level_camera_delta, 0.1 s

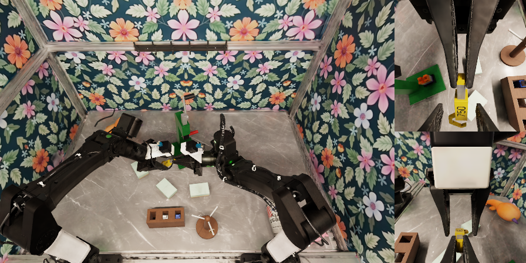R -79 652 411, -99 15 5, 2 -16 99, 7. L -121 674 416, 70 71 11, -2 16 -99, 40. Camera 885, -1 77 64, 100 1 0

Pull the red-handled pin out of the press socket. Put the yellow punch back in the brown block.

R498500498501500500493 L483484495500500500501
